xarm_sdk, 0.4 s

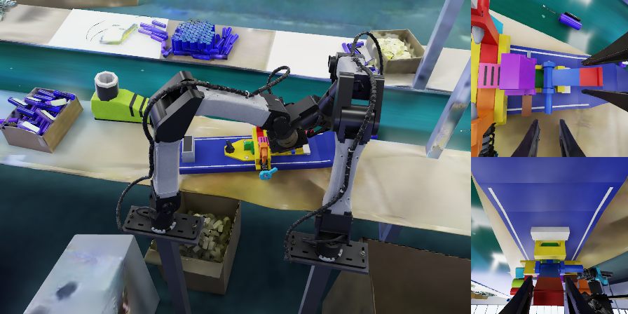R 336 -137 102, -10 42 -90, -97 -24 -1, 38. L 261 -89 112, 56 -13 -82, 25 -92 31, 25. Camera -579 -89 970, 66 12 -74, 19 -98 0
right.set_servo_cartesian([335.9, -136.5, 101.7, -179.6, 25.5, -75.9])
right.set_gripper_position(349)
left.set_servo_cartesian([260.8, -88.8, 112.0, 159.3, -29.0, 25.4])
left.set_gripper_position(226)

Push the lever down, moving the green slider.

right.set_servo_cartesian([335.9, -136.4, 101.8, -179.6, 25.5, -75.9])
right.set_gripper_position(351)
left.set_servo_cartesian([247.1, -85.4, 130.7, 160.4, -29.0, 23.6])
left.set_gripper_position(231)
